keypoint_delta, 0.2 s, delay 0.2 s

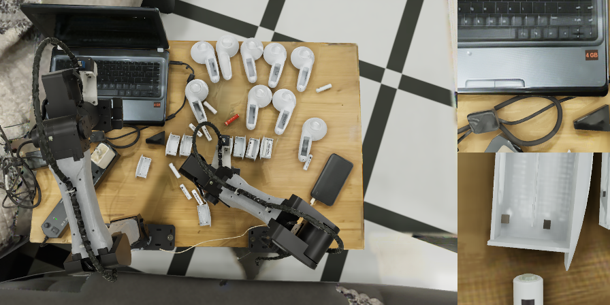R -22 1244 197, 4 94 34, 99 -1 -10, 25. L -292 957 300, -1 88 48, 100 2 -3, 93. Camera 1263, 0 98 20, 100 0 0

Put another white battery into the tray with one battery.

R500501500494502496503502496 L500500500
